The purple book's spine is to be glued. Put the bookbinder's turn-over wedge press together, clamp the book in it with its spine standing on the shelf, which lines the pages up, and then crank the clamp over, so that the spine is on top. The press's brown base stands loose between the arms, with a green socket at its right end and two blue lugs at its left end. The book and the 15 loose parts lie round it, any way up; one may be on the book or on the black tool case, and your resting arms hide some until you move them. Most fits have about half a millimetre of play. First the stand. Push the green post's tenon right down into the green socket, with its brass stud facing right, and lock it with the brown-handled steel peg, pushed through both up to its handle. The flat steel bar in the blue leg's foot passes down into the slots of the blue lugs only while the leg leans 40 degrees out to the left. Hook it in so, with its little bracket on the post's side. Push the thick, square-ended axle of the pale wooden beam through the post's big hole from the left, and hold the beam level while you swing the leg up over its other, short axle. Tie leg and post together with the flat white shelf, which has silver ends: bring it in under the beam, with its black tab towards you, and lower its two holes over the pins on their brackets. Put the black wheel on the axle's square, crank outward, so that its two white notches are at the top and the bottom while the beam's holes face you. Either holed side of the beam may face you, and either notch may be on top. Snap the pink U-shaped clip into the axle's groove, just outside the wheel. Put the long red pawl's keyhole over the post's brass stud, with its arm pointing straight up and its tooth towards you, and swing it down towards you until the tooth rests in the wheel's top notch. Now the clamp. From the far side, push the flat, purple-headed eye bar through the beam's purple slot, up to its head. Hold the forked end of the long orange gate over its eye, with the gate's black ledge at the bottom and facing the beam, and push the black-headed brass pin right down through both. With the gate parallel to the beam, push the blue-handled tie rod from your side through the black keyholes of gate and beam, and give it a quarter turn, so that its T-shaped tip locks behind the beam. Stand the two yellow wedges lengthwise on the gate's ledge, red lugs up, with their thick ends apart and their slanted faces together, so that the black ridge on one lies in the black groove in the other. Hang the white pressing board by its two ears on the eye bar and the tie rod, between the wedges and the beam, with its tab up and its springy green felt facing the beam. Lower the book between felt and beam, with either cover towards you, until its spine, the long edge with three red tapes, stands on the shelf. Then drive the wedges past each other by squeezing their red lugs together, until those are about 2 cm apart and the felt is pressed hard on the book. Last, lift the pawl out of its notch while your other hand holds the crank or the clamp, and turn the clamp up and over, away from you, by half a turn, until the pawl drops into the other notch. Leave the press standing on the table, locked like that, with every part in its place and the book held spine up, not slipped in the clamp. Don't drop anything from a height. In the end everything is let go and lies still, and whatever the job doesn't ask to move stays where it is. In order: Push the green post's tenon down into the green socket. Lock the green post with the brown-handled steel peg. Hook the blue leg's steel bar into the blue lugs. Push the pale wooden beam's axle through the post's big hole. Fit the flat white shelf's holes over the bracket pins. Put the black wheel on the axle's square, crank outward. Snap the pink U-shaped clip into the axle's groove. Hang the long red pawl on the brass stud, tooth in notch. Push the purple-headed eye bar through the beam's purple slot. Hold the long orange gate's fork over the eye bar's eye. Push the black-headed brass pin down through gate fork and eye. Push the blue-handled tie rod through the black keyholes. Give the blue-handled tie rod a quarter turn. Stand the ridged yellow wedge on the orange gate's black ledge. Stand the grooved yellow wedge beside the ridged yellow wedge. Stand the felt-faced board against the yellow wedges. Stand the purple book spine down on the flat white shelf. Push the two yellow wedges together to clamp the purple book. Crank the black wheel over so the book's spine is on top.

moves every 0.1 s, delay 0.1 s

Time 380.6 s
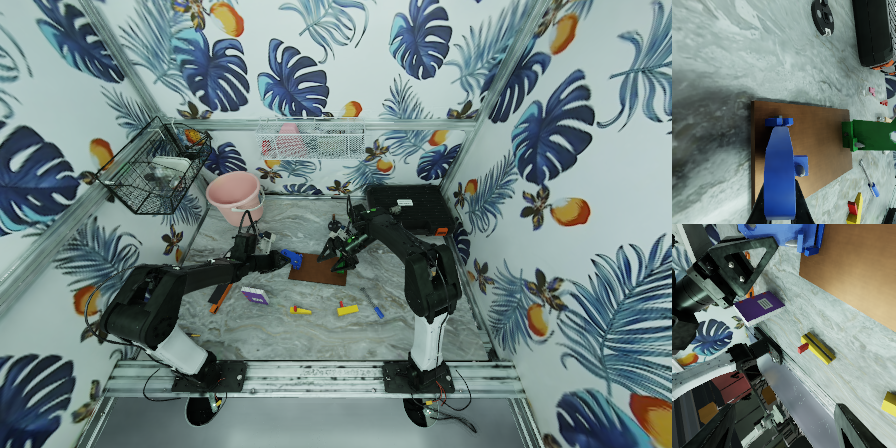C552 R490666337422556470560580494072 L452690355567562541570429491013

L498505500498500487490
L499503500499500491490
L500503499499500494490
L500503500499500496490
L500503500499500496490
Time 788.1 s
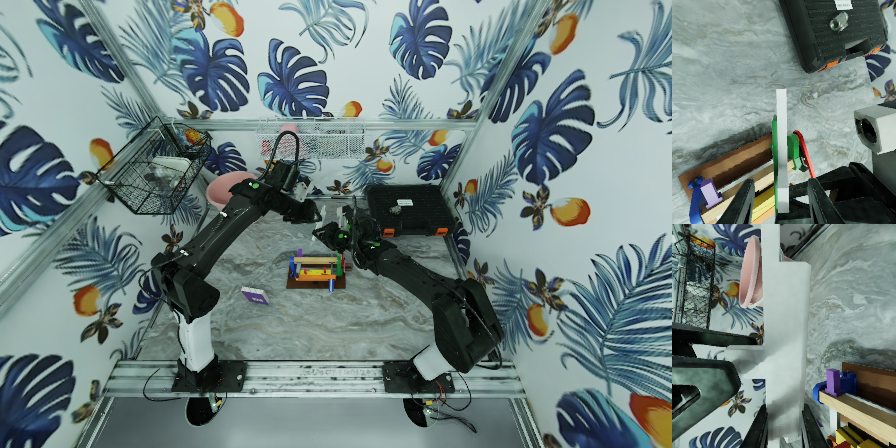C552 R482650359422539548547588505023 L481642368554579529584454469017

L500500500499500500483
L499501501499500501493
L499501501499500501493
L499501501499500501493
L500502501
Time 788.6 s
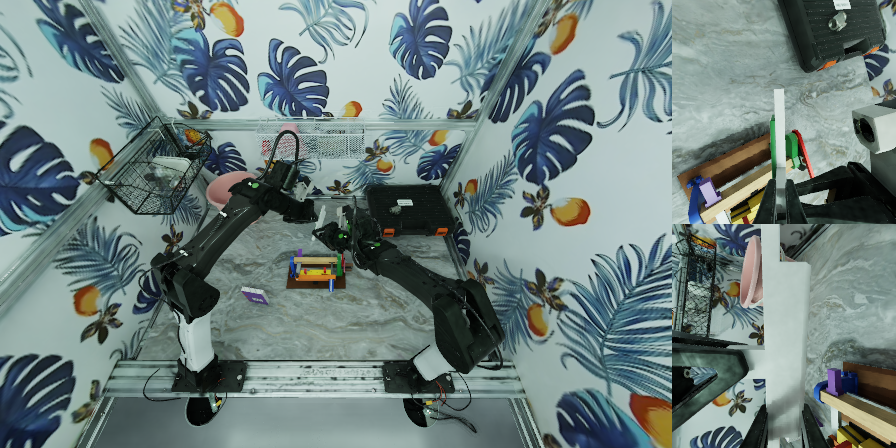C552 R482650359421539548547588506023 L481641367554579529583454469007

R500503502 L501503501
R500503502 L501504501
R500503501 L501504501
R500503501 L501504501
R500503501 L501504500
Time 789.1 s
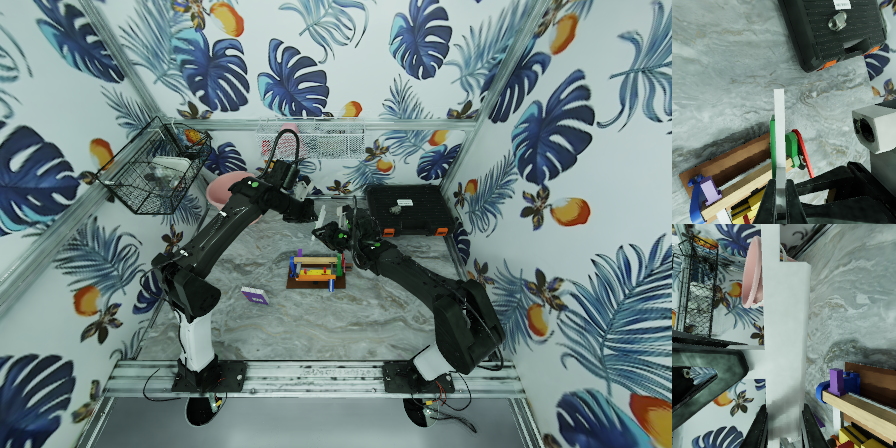C552 R482649359421538548546588506023 L481641367554579529584455469007

R500503501 L501504500
R500503501 L501504500
R499503501 L501504500
R499503501 L501503500
R499502501 L501503501
L500502500
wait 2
